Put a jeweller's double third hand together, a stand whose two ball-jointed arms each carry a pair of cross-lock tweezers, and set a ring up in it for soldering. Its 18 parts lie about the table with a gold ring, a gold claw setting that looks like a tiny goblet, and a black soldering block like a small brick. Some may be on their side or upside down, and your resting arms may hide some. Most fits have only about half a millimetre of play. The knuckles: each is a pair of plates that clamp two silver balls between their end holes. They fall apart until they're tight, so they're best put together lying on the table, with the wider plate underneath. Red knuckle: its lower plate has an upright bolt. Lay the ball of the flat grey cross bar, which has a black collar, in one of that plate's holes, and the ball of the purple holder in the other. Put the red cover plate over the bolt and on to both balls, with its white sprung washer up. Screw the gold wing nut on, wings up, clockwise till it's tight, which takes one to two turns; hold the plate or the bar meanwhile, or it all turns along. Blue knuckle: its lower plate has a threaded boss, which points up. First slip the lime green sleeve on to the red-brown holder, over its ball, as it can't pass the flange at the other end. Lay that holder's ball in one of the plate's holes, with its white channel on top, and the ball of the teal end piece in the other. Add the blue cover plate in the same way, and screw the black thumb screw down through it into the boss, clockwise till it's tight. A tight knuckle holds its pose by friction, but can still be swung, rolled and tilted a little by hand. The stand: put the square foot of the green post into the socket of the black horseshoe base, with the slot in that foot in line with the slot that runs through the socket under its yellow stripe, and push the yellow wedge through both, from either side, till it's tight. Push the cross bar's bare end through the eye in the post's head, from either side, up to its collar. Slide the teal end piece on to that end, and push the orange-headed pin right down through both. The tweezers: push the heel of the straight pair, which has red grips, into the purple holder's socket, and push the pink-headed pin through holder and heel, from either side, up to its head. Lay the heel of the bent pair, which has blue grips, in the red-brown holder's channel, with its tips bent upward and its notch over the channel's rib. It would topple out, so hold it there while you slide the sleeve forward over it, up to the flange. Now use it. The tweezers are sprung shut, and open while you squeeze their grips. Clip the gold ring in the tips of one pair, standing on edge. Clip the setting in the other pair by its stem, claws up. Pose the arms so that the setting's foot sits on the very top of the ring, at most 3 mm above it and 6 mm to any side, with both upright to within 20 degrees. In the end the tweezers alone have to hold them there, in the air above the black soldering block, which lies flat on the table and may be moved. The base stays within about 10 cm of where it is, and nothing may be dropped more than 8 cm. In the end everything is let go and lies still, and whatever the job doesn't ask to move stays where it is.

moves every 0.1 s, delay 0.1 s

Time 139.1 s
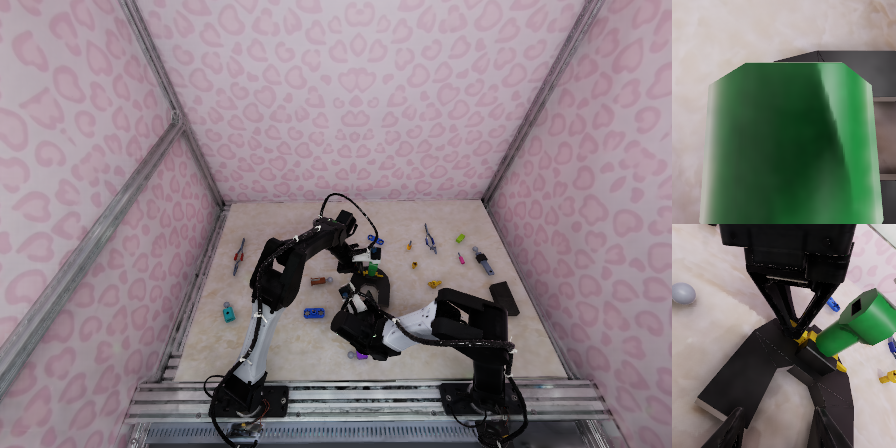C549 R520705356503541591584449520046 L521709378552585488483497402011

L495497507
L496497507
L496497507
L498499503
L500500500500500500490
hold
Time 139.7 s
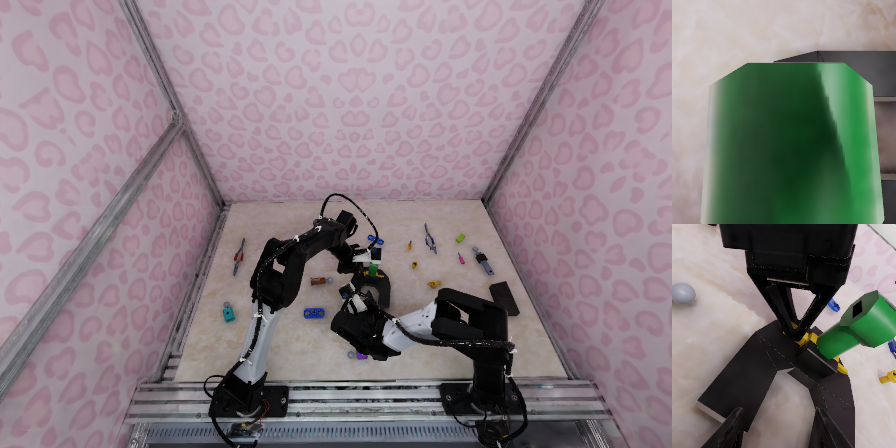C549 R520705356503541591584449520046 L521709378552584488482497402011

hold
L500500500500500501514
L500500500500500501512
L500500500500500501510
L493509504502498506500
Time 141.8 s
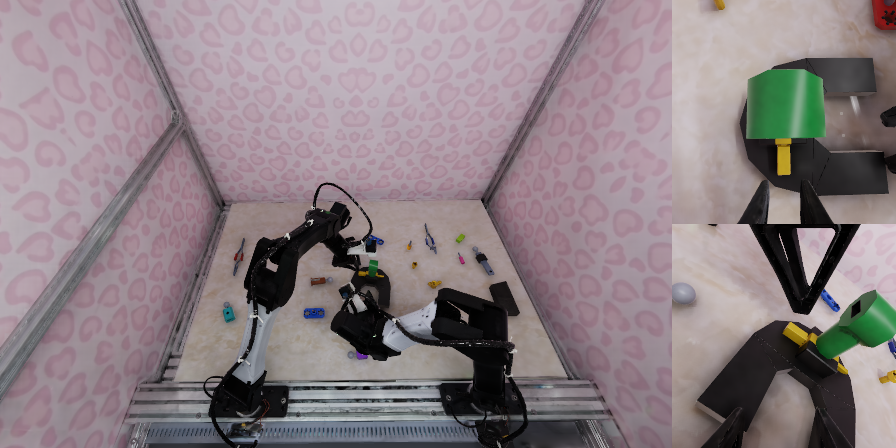C549 R520705356503541591584449520046 L517700379554583486481496402022

hold
hold
L502499499
L502500498
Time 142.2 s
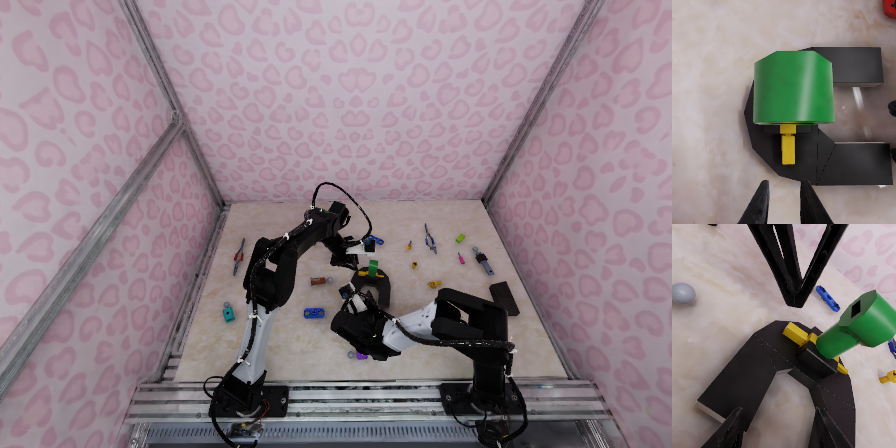C549 R520705356503541591584449520046 L516701380552584488482498402022

L502501498
L502501498
L501501498
hold
R511492501498502497500 L486496501501497502500
R521484503495504495500 L472491503503494504500
R529477504493505493500 L461486505506491507500
R524476505495504497500 L466488508506492506500
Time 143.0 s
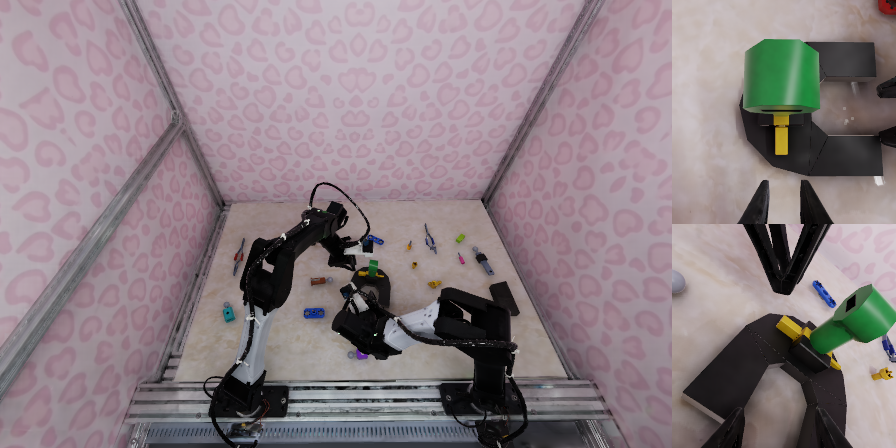C549 R523705356507543590581445520046 L512699379551585490484498401022

R523482509493504497500 L465490507507492507500
R524490512490504495500 L463494505506492508500
R528491517487505493500 L456496502506490510500
R520490513490503495500 L464496505506491508500
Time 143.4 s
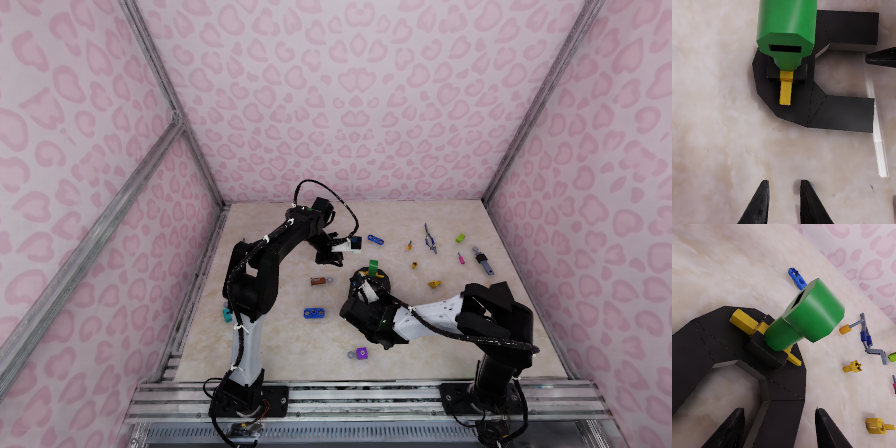C549 R532700360515548587580442518046 L501694380546589499491504400022

R519491511489503495493 L464494504507491508500
R522493512488503495493 L463495503507490508500
R526493515486503495500 L456495500506489510500
R522492512489503497500 L464496502505490508500
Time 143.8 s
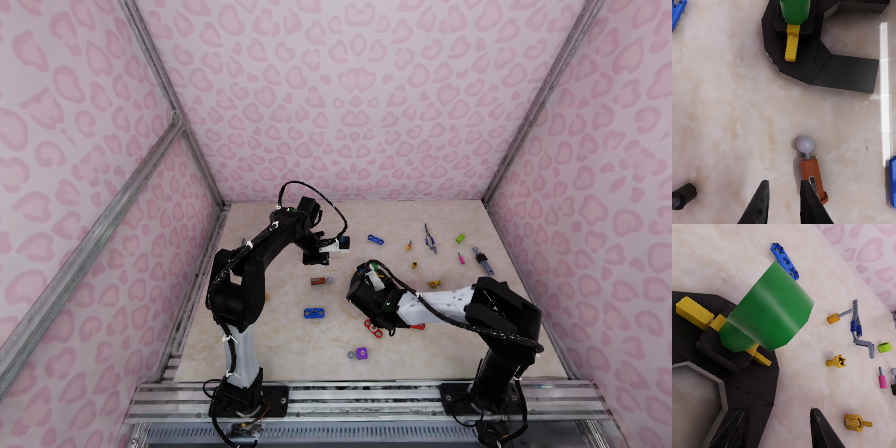C549 R540699365523555580577439519039 L490690379540591509499510401022

R522492509488502497500 L464496501506490508500
R522493509487502497500 L462499497505489509500
R527492512486503498500 L455499494505487510500
R522492510489502499500 L464498499505489508500
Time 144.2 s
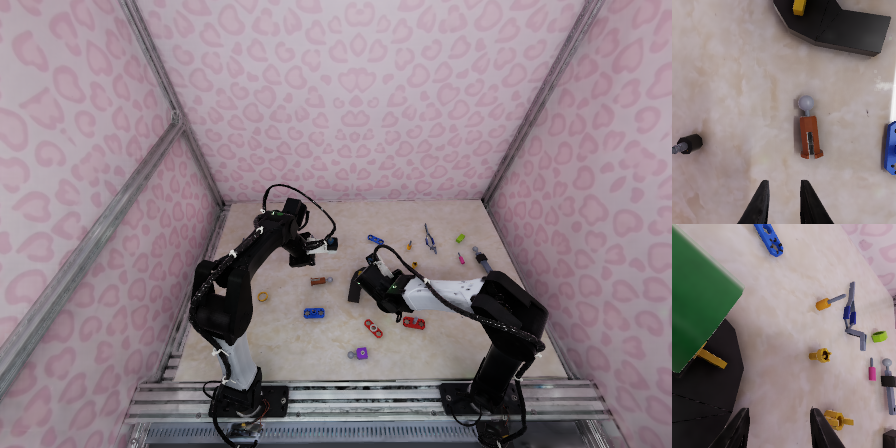C549 R549699370531563572575438522039 L479688377532593517507516401022

R523493508488502499500 L464497498506489508500
R524493507487502500500 L463499495506489509500
R528492510485503501500 L456500490506487510500
R523492507488502501500 L464499495505489508500
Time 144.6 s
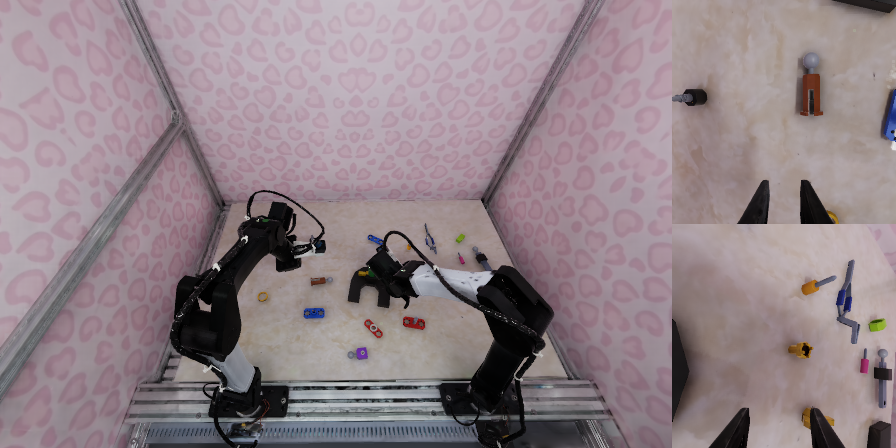C549 R558699374536570562576439525039 L468685373523594525515522404022

R523494504487501501500 L465499495505488509500
R524496502486501502500 L463502493505487510500
R529495505485502502500 L457504486505485511500
R524495504488502502500 L465501491504488509500
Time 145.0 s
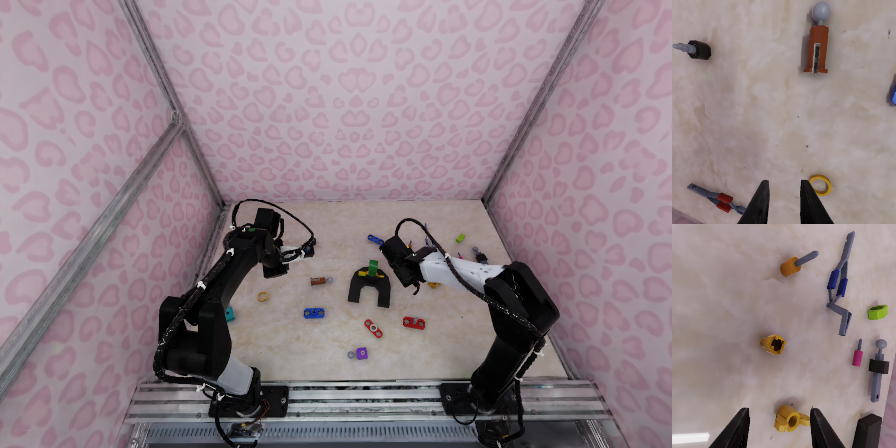C549 R568698377539577551577443527039 L457684369512594532522528407022

R525497502486502503500 L478500500504492506500
R529500501484502504500 L489503506502495503500
R531501502483502505500 L493507506500496502500
R538502500482504506500 L494506505500497501500
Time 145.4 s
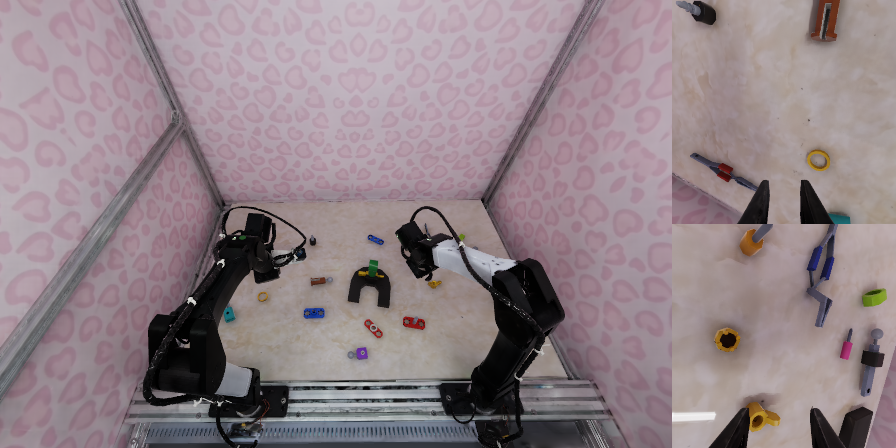C549 R578697380539582541580448528039 L451683366506593536526533409022

R536503497481502508500 L495506505500497501500
R534502496481502509500 L495506505500497501500
R534501495483502511500 L496506504
R534501494483502512500 L498505503
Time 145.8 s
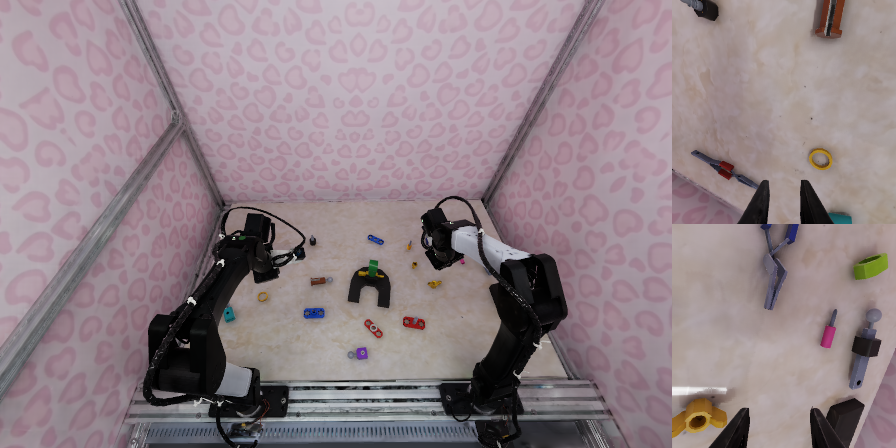C549 R593696382537589526586457528039 L450683367504593537527534410022

R533502492484502513500 L499505502
R533502492485502514500 L499503501
R533502491487502516500
R531501491488501516500
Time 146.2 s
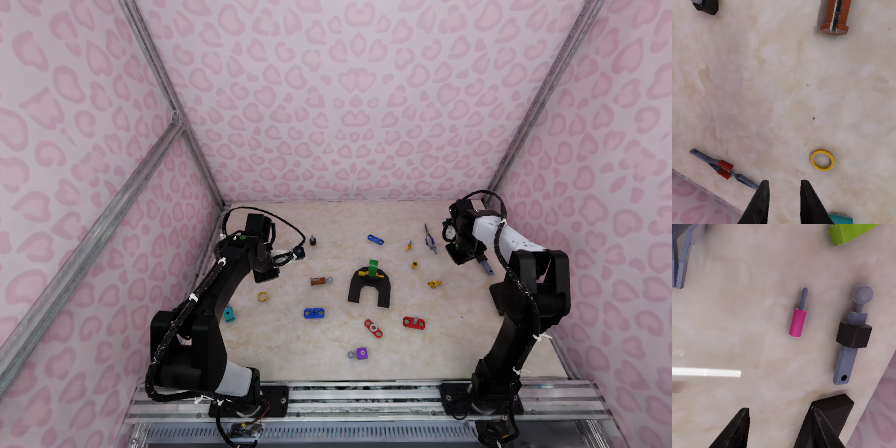C549 R608697383529595513592469525039 L450684368503593536528534410022

R531502493490501517500
R529504494491501517500
R525505495492501517500
R514504494494500514500
